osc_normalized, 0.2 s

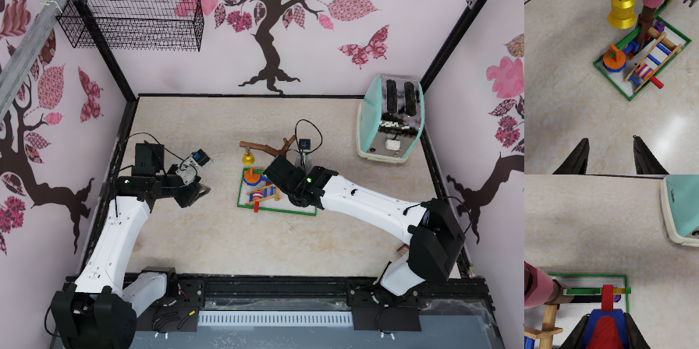R 304 -82 163, 69 -18 -71, -12 -98 13, 32. L 259 207 180, 43 -51 -74, -77 -64 0, 41. Camera -120 42 918, 49 0 -87, 0 -100 0

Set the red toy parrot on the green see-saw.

[0.001, -0.001, 0.003, -0.004, -0.001, 0.003, 1.00, 0.000, 0.000, 0.000, 0.000, 0.000, 0.000, 0.12]
